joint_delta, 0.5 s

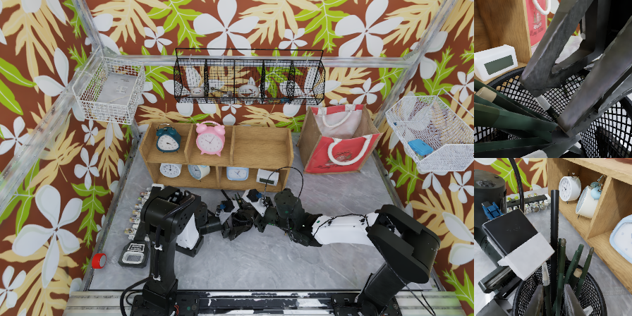R joints 48 97 41 33 -13 -6, 276 65 112, 42 82 -39, 89 -46 0, 20. L joints -20 117 20 81 48 12, 282 66 47, 34 -92 -19, -94 -35 1, 83. Camera -124 97 872, 64 -1 -77, 0 -100 1

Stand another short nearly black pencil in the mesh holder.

R477355485319494486499 L500500500500500500494
